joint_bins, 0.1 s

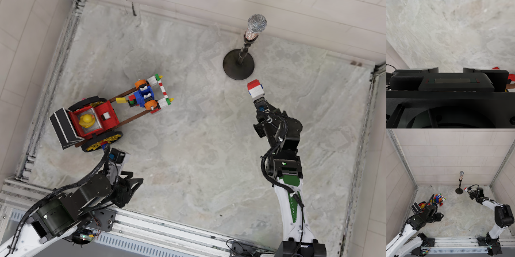R joints 10 101 63 6 -13 -30, 490 -181 157, 77 36 -52, -57 75 -33, 17. L joints -39 46 52 -53 7 -37, 173 141 226, 44 -51 -74, 22 86 -47, 37. Camera 236 -15 1139, 13 3 -99, 24 -97 0

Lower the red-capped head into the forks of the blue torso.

138 132 131 135 125 117 4 140 147 138 136 137 113 129
